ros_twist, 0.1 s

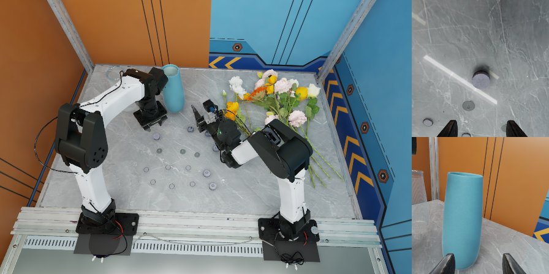R 403 15 154, 83 55 9, 54 -83 13, 45. L 340 184 94, 2 3 -100, 61 -79 -1, 45. Camera -139 -12 837, 51 0 -86, 3 -100 2

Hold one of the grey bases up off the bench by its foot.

right_twist: {linear: {x: -0.095, y: -0.037, z: 0.030}, angular: {x: -0.04, y: 0.12, z: 0.66}}
right_gripper: {position: 0.044}
left_twist: {linear: {x: 0.005, y: 0.001, z: -0.099}, angular: {x: -0.04, y: 0.08, z: -0.40}}
left_gripper: {position: 0.046}
